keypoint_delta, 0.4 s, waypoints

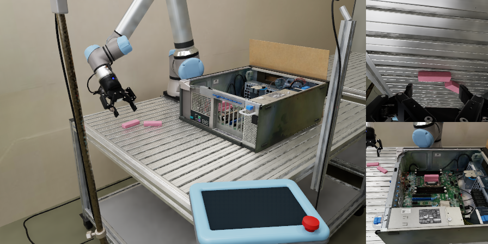R -231 476 1236, 51 71 -49, 71 -1 71, 86. Camera 525, 0 39 92, 100 0 0

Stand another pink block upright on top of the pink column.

R514535488501498500496501493
